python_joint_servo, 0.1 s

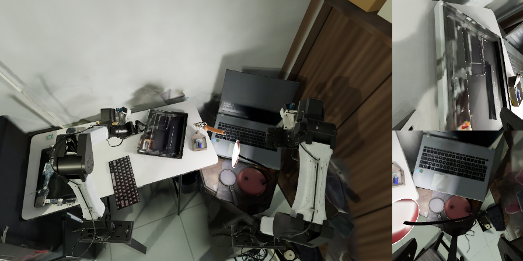R joints -13 77 98 -84 -7 -11, 277 -350 301, 46 2 -89, 0 -100 -3, 95. L joints 6 114 68 -10 39 -13, 468 248 58, 51 -58 -64, -10 -78 62, 93. Camera -143 -48 948, 57 1 -82, 3 -100 1
right.servo_j([-0.223, 1.350, 1.715, -1.468, -0.122, -0.187])
right.gripper.move(0.095)
left.servo_j([0.097, 1.982, 1.194, -0.167, 0.675, -0.228])
left.gripper.move(0.093)

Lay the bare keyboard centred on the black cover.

left.servo_j([0.104, 1.956, 1.183, -0.184, 0.653, -0.210])
left.gripper.move(0.094)
